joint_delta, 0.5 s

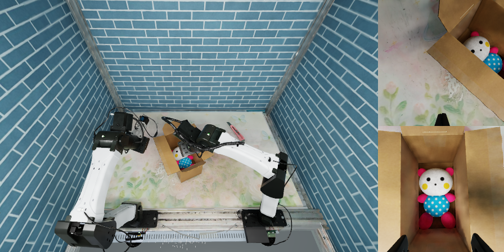R joints 61 107 112 -68 19 34, 263 55 254, 48 20 -85, 38 -92 -1, 62. L joints -4 66 78 -70 10 16, 266 260 278, 50 -21 -84, -38 -92 0, 0. Camera -131 62 880, 64 -1 -77, -1 -100 1

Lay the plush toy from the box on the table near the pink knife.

R482553564455466473501 L509497484497475472500
